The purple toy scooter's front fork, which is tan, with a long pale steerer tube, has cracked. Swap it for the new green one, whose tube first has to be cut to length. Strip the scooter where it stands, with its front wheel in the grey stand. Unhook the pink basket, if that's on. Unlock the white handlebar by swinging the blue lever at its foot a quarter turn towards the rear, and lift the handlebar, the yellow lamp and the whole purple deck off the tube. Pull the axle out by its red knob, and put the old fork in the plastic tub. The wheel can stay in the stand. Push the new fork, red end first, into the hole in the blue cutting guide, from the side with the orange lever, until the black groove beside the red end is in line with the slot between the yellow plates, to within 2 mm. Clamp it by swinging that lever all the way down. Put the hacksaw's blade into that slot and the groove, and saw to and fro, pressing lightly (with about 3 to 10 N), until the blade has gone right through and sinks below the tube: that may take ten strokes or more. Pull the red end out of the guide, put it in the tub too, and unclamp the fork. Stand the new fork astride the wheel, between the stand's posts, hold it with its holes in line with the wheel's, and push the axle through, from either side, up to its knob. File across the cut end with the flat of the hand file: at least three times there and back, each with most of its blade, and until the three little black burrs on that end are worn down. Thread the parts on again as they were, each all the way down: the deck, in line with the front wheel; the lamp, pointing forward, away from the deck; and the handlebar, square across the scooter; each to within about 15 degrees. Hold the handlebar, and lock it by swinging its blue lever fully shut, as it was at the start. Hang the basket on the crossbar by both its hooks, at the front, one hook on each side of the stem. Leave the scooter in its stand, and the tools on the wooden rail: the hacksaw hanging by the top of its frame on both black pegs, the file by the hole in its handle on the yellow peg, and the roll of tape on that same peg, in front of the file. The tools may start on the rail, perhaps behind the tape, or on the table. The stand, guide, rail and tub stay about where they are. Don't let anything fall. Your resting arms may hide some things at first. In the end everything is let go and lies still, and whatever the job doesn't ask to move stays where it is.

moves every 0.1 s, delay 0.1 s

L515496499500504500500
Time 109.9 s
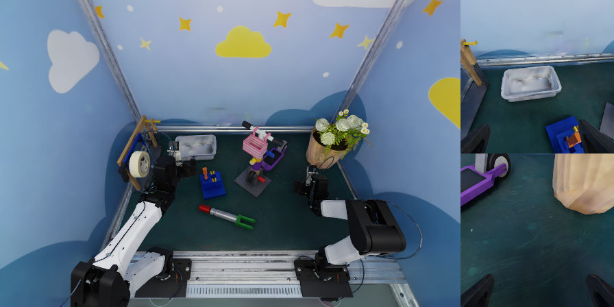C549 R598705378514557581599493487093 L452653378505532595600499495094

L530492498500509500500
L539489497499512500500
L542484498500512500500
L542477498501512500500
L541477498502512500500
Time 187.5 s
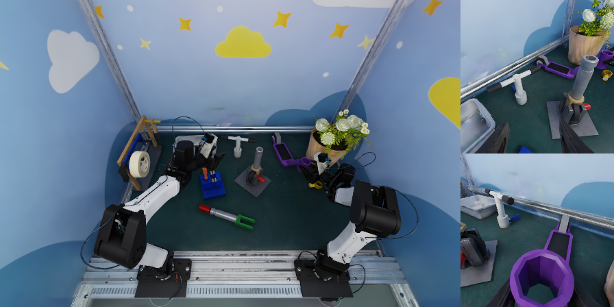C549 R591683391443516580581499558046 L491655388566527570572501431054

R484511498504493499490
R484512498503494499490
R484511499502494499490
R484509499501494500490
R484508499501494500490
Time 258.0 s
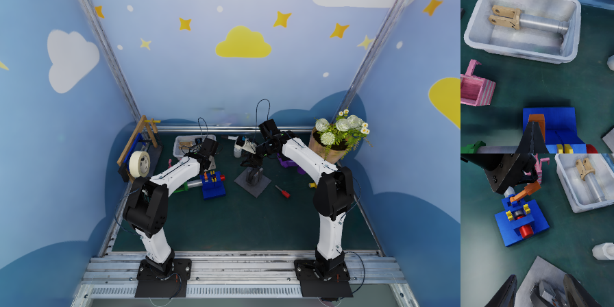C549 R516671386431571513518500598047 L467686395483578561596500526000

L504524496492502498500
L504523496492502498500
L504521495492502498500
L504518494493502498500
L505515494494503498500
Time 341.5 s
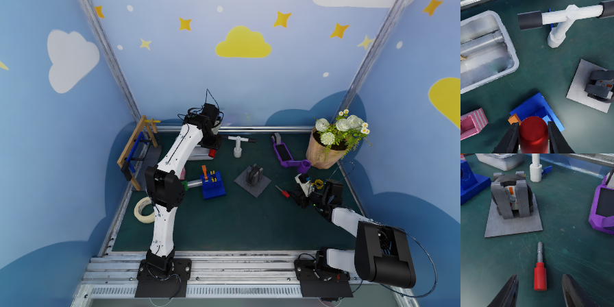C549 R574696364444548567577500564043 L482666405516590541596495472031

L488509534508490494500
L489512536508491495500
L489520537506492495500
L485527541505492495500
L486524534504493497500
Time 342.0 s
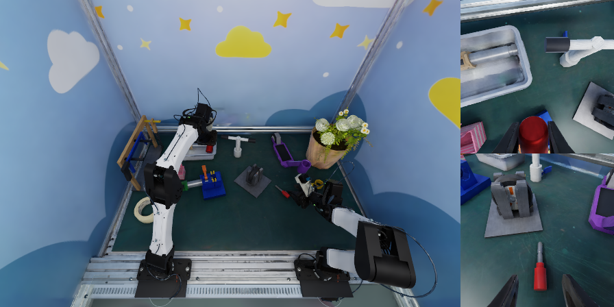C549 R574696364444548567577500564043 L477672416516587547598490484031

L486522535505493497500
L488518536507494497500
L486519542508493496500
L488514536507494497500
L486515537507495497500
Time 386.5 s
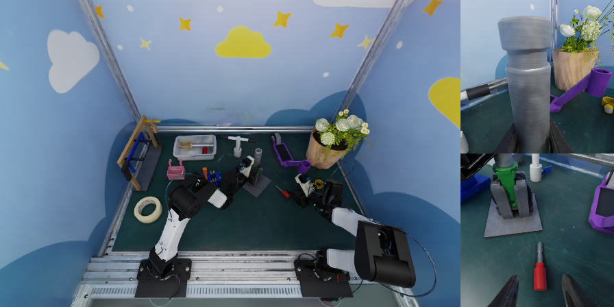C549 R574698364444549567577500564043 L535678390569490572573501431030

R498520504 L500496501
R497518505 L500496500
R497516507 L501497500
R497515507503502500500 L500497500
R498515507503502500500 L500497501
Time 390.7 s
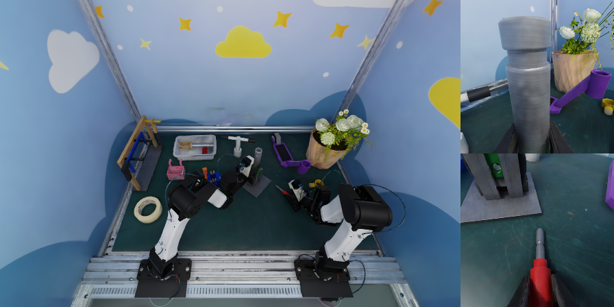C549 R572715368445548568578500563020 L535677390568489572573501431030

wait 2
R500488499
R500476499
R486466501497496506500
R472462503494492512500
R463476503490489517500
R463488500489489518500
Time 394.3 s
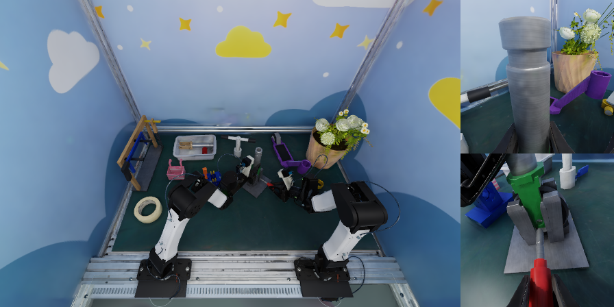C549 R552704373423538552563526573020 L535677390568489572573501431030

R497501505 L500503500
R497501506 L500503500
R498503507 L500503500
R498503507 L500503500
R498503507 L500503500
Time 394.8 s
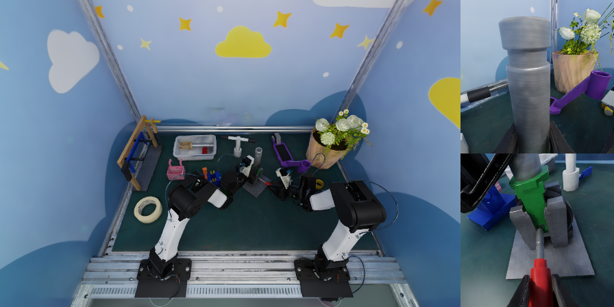C549 R550704374423538551562527574020 L535677390568489572573501431030

R497502507 L500503500
R496502507 L500503500
R494502508 L500503500
R494502507 L500503501
R496503505 L500503501
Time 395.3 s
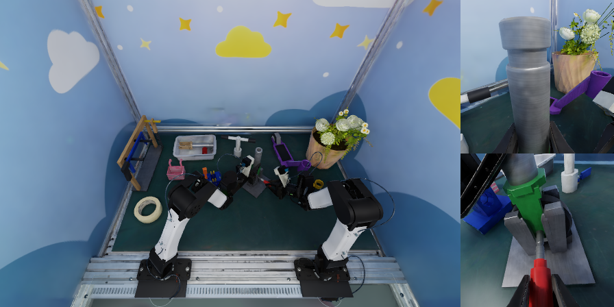C549 R548704376424538552563526573020 L535677390568489572573501431030

R498503502 L500503500
R499503502 L501503500
R499503502 L500503500
R499503502 L500503501
R499503502 L500503501
R500502501 L500503500
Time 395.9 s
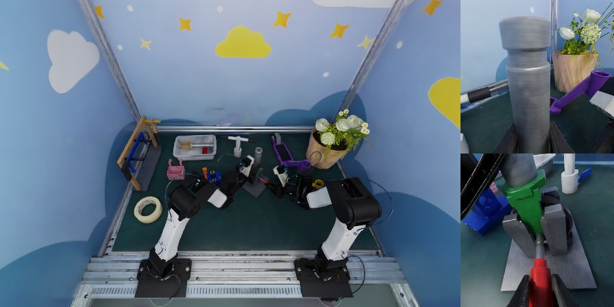C549 R547704377424538552563526573020 L535677390568489572573501431030

L500502500
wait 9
R498501502
R495501505
R492501507
R491500509
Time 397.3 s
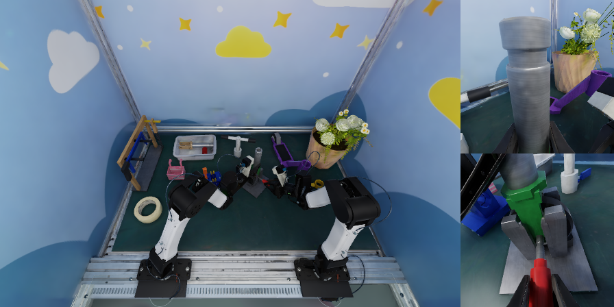C549 R546704378424539553564525573020 L535677390568489572573501431030

R491500509
R491500509
R491500509
R491500508
R493500506
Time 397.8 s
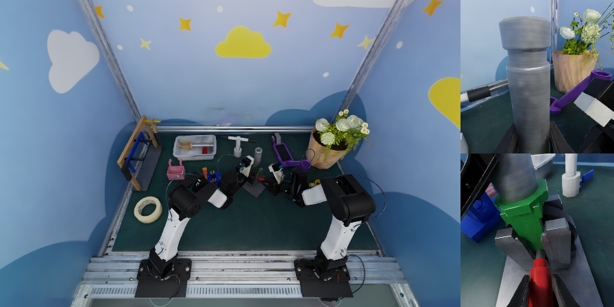C549 R542704381425539553564525573020 L535677390568489572573500431030

R493500506
R493500506
R493500506
R495500504
R497500503
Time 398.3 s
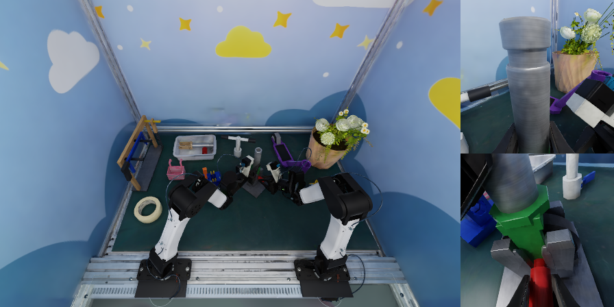C549 R541704382425539553564525572020 L535678390568489572573500431030

R497500503
R497500503
R497500503
R497500503
R497500503
R497500503
R497500503
R497499503
R497500503
R497500502
R497499503
R497499503500499500519 L500500500500500500515
R497499503500499500519 L500500500500500500515
R498500501500499500512 L500501500500500500511
R501502498 L500511500497500503500
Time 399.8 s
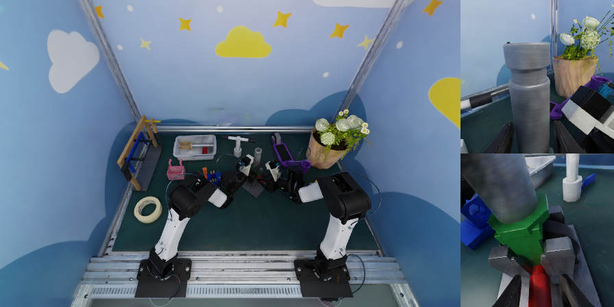C549 R540704384424539553564525573038 L535674391568483572573501431044

R501502498 L500515499496500504500
R501503497 L500516500495500504500
R501502498 L500515499496500504500
R501502498 L500514499496500504500
R501503498 L499511499497500503500
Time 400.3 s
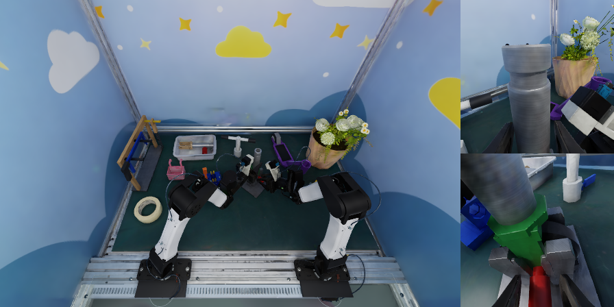C549 R540704384425539553564525573038 L535676391568487572573501431044

R501501498 L499508499
L499504499
hold
hold
hold
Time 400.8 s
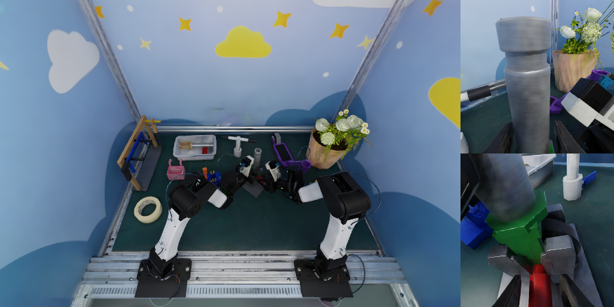C549 R540704383424539552564526573038 L535678390568489572573501431044

hold
hold
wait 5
R509494494 L491496491
R519490488 L482494482
R519477485505504500500 L475488475
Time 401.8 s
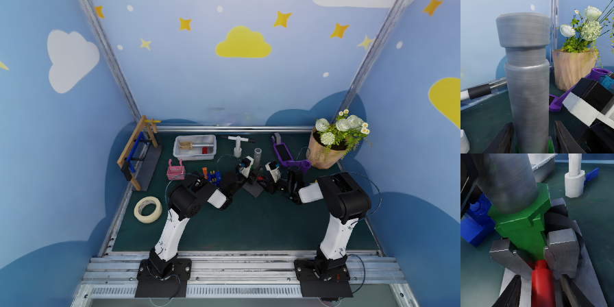C549 R543705380425541552564527571038 L531679386569492572573501431044

R513463488510507501500 L473479474502499497500
R502461493513509501505 L472468484503496497500
R497464499513512501505 L472463493502493497500
R496468504513514502500 L471461501501490498500
R499474507510513502500 L476477504498490500500
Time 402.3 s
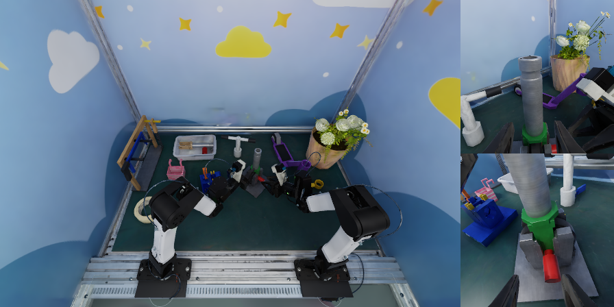C549 R543695375429534562570519569042 L522663378566485573574501433044

R501471509511514503507 L470488510496488502500
R501469508513515503507 L465496513493486503500
R499467505514516503500 L459495515492484503500
R500470506513514503500 L466495513494486502500
R502469508513515504506 L465495514494485502500
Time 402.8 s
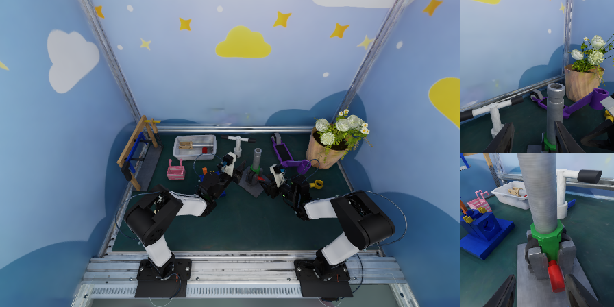C549 R541690375436528572576513563049 L511654380556485581582500443044

R504468508514516504506 L462502516493484503500
R502467505514517504500 L455502519492482503500
R502468505513514504500 L462502516494485502500
R504468506513515505500 L462504517494484502500
R505469505514516505500 L461507519493484502500
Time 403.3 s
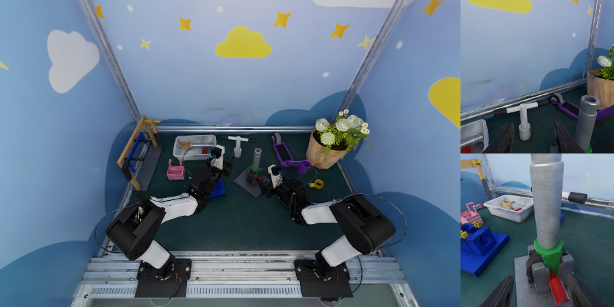C549 R539683375447518583584505553054 L497649385541488590591499459044

R503469503515517505500 L454507522493481501500
R504473503513515505500 L462504518494484501500
R506475504513516505500 L463504519495484500500
R506479504512517504500 L461505521496484500500
R504480502513517503500 L455505525496482499500
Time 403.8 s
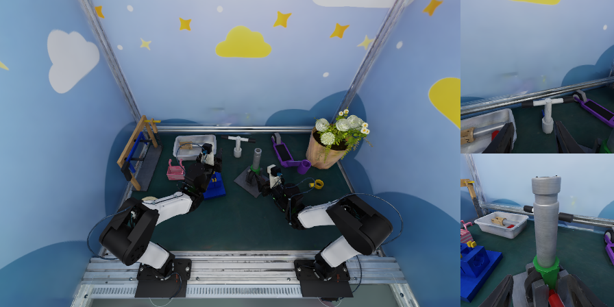C549 R537678374456506590590502544054 L484651390526493596597499474044

R505481502512515503500 L463502522497485499500
R506481509510513503500 L466504523497485498500
R505482515509511503500 L465508525497485498500
R501482519508509503500 L459513529496482498500
R499482516507507504500 L466514525497485499500
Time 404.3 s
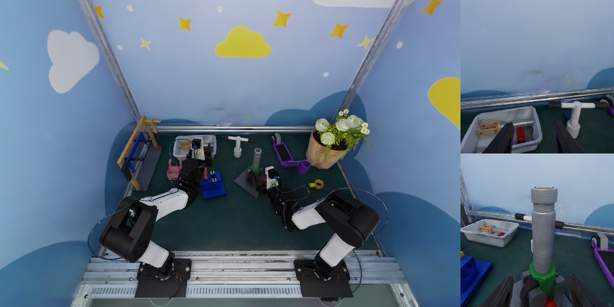C549 R536676376466499594594498534054 L470652397507495600600498492044

R501483511506506503500 L466513524498485499500
R503485506505505503500 L464512525498485498500
R502488505504504503500 L458511529499483498500
R502489505504503503500 L465507524500485498500
R501489505504503503500 L466508524500485498500
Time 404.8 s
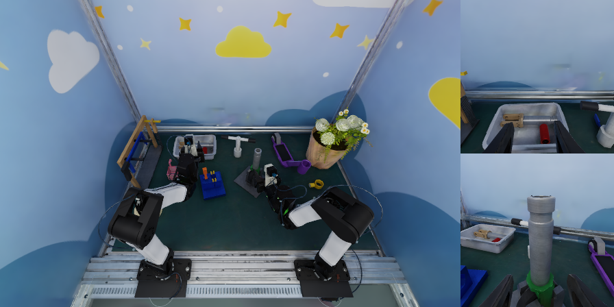C549 R536674378468496595595499531054 L457658405490500600600500510044

R501490504503503502500 L465509524500485498500
R501493502502502501500 L458512528500482498500
R501497500 L464511523500485498500
L464512522500485498500
L463511523500484498500
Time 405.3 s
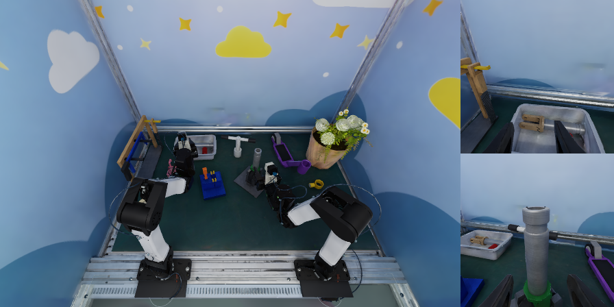C549 R537672379471493596596499529054 L444662414473501596596500527044

L457512527500482498500
L464512521500485498500
L463514520499485498500
L461514521499484498500
L455515525499482498500
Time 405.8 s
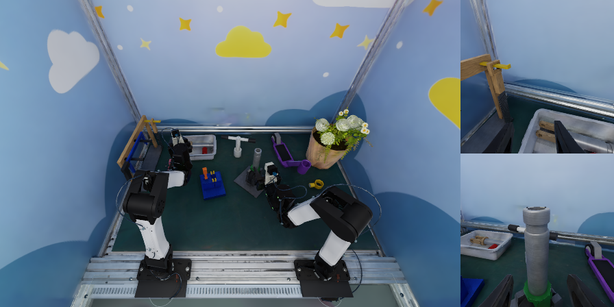C549 R537672379471493595596499529054 L431664422457500590590499543044

L462517520498484498500
L462521518496484498500
L463522518496484498500
L462522519496484498500
L463523516495485499500
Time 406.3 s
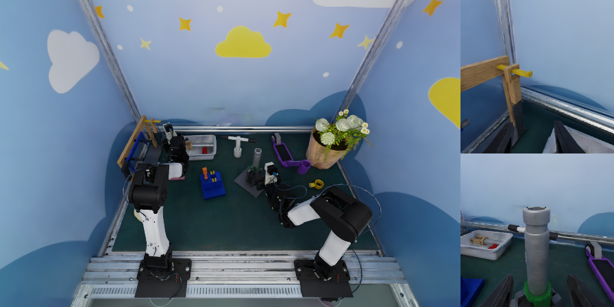C549 R537672379471493595596499529054 L418666429443501582582498557044

L471522511495488499500
L477520511496491499500
L481519511496493499500
L482519512496494499500
L482519510496495499500
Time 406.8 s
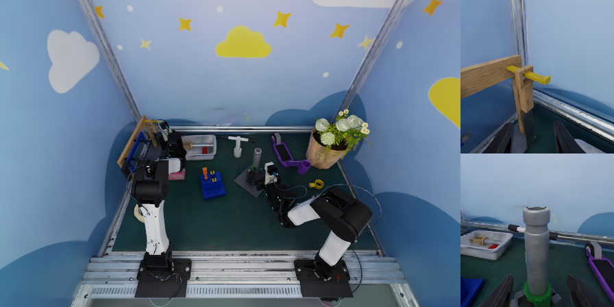C549 R537672379471493595596499529054 L412667433437501578578499563044

L483520509496495499500
L485520509496496499500
L486519510497496499500
L486519510497496499500
L488518508497496499500
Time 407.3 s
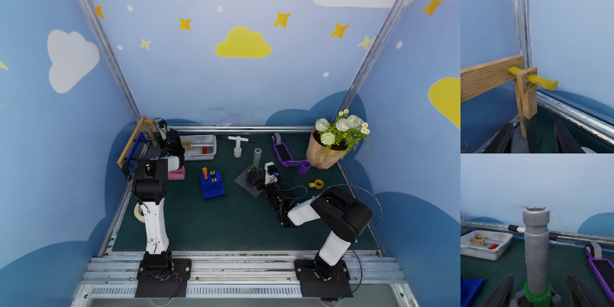C549 R537672379471493595596499529054 L410668435435502576576499565044

L489518506496497499500
L491517504496497499500
L492517504497497499500
L492516504497497499500
L492516504498497499500
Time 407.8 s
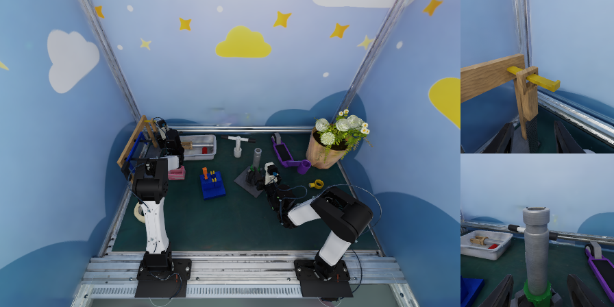C549 R537672379471493595596499529054 L409668436435502576576499565044

L493515503497497499500
L495511501498498499500
L497504500
hold
L500497500
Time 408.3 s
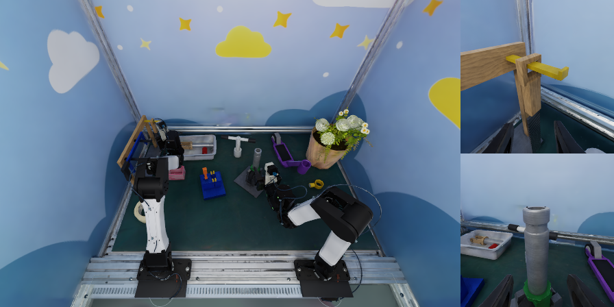C549 R537672379471493596596499529054 L407673436433505574574501567044

L500498500
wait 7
R498499506
R495499512
R493498517501500500500
R492497521
R492502521
R494504520500500498500
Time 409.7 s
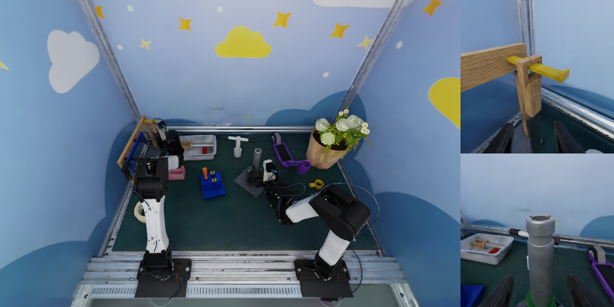C549 R534670383471491595596500529054 L407673436433505574574500567044

R494505518
R495505514
R496505512
R496505513
R496505514
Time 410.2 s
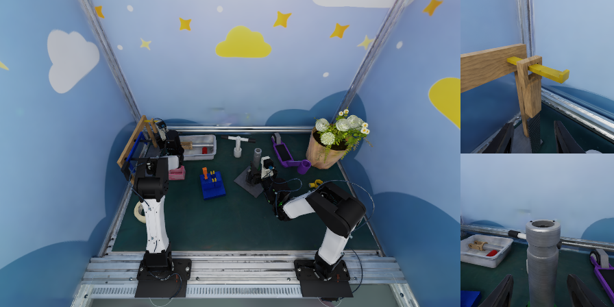C549 R533670386470491595595499530054 L407672436433505574574500567044

R496505514500501498500
R497505513
R498506511
R499506509
R499506508
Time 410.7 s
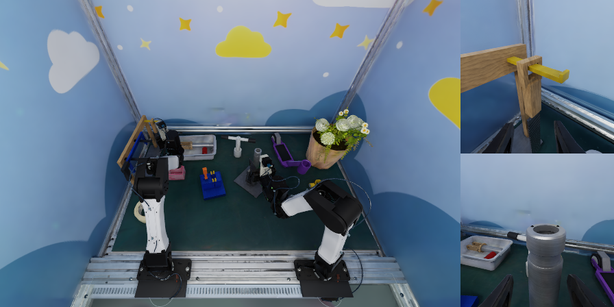C549 R532670388471491595596498529054 L407672436433505574574500567044

R499505508
R499505507
R499504506
R500502503
hold
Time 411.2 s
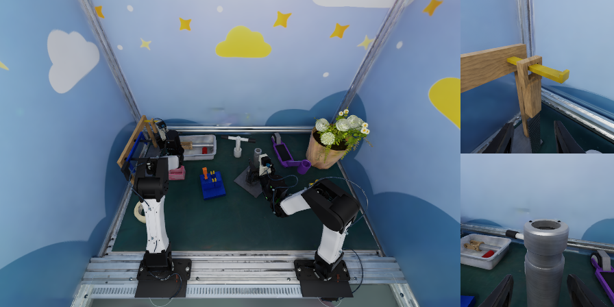C549 R532671390471492595596497529054 L407672436433505574574500567044

hold
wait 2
R500500500500500500494
R500500500500500500494
R500500500500500500488
R500500500500500500488
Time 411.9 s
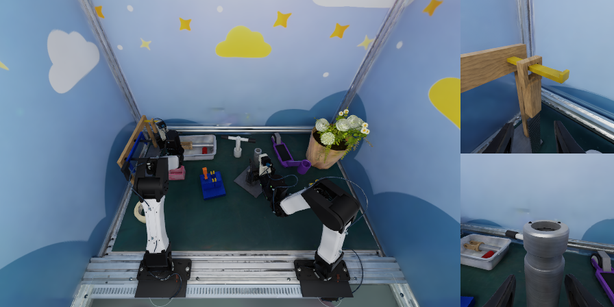C549 R532671390471491595596497529042 L407672436433505574574500567044

R500500500500500500488
R500500500500500500488
R500500500500500500488
R499500499500500500488
R499500499500500500494
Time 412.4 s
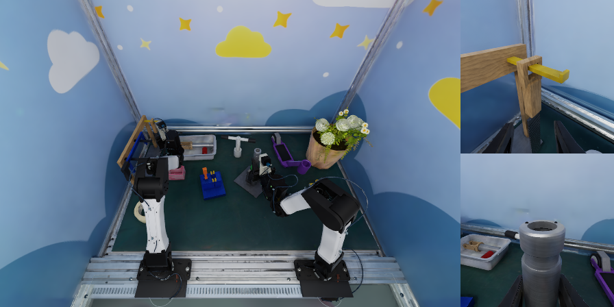C549 R532671390471491595596497529031 L407672436433505574574500567044

R499501500500500500494
R500501500500500500494
R500500500500500500504
R500501500
hold
L497500503
L495500506
L492500508
L491501511
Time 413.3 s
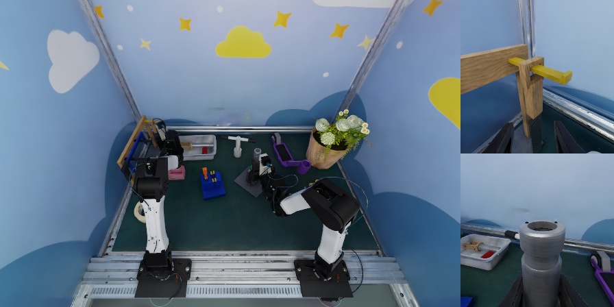C549 R532671390471491595596497529031 L405671436433504574574499568044

L492506513
L493511514497501500500
L494512514496502500500
L494511514497502500500
L495509513497502500500
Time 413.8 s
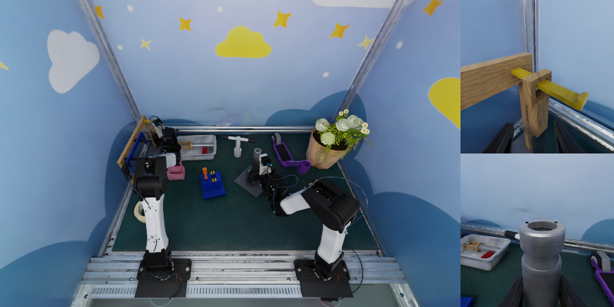C549 R532671390471491595596497529031 L401670440432503573573498568044

L495509512497502500500
L497510511497502500500
L497510511497502500500
L497510511497502500500
L497510511497501500500
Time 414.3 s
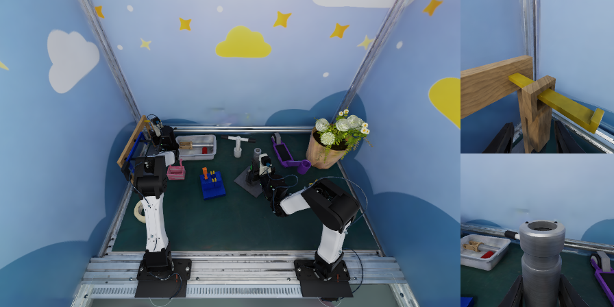C549 R532671390471491595596497529031 L399671442432503573573498568044

L498510509497501500500
L500510507497501500500
L501510505497502500500
L501510505497502500500
L501509505497502500500
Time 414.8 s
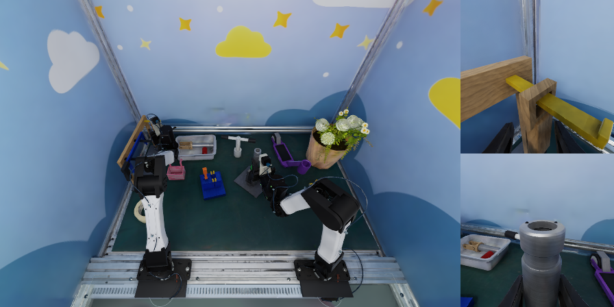C549 R532671390471491595596497529031 L398671443432503573573498568044

L501509505497501500500
L501508504
L501506503
L501502501
hold
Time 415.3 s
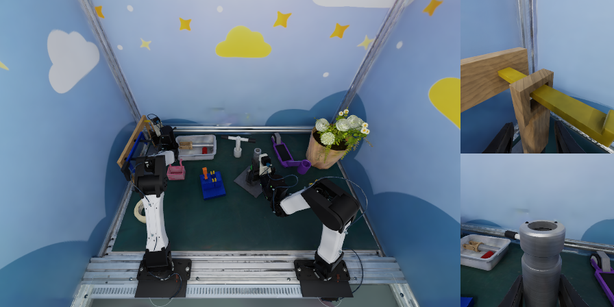C549 R532671390471491595596497529031 L398674444432505574574500568044

L501498501
L501498501
L501499500
hold
hold
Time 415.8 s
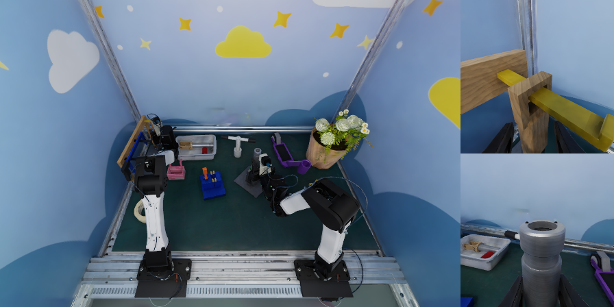C549 R532671390471491595596497529031 L398673445432505574574500568044

L501501500500500500460
L500501500500500500460
L500501499500500500476
L500500499500500500477
L500501499500500500477
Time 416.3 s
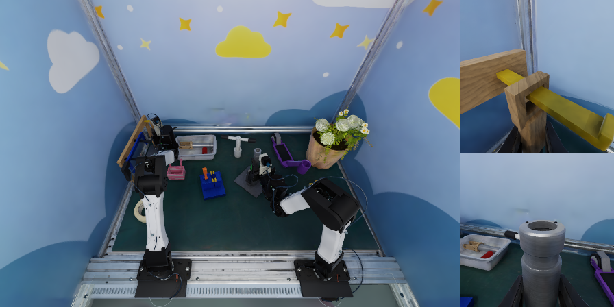C549 R532671390471491595596497529031 L398673445433505574574500567023

L500501499500500500477
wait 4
L501498500
L501496500500501500490
L502494500
L502492500500502501490
L502492500
L502492500
L502492500
L502492500
L502492500
L502492500
L502493500
L501493500
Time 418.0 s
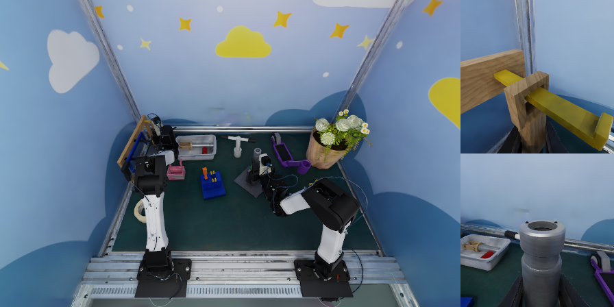C549 R532671390471491595596497529031 L399673445434505575575501566023

L501493499
L501493499
L501493499
L500493499
L499493499
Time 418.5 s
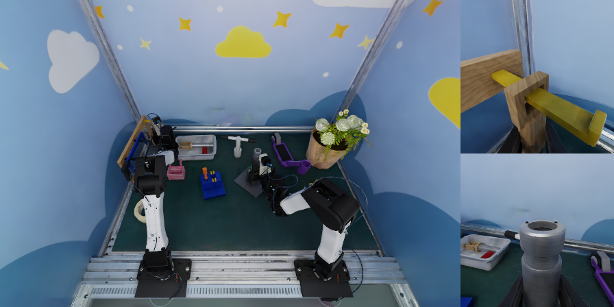C549 R532671390471491595596497529031 L399673445434505575575502566023

L499494499
L499494499
L499495500
L499496500
L499497500
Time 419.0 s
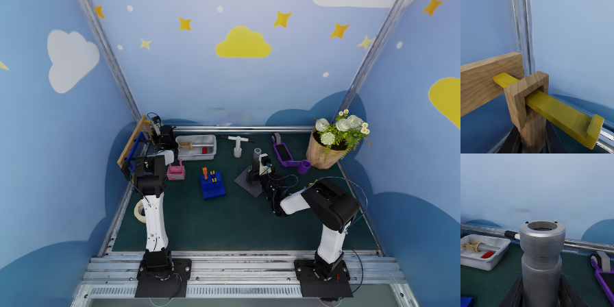C549 R532671390471491595596497529031 L399672445434505575575502566023

L499497500
L499497500
L500497500
L500497500
L500497500
L499497500
L500497501
L500497500
L500498501
L503498500
L505498500
L508498500
L510499499
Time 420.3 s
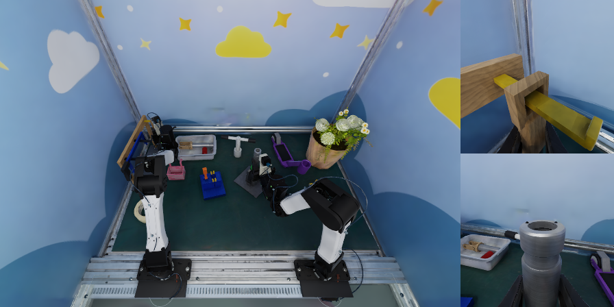C549 R532671390471491595596497529031 L399672445434505575575501566023

L513499499
L514500498
L513501498
L512502497
L512503497
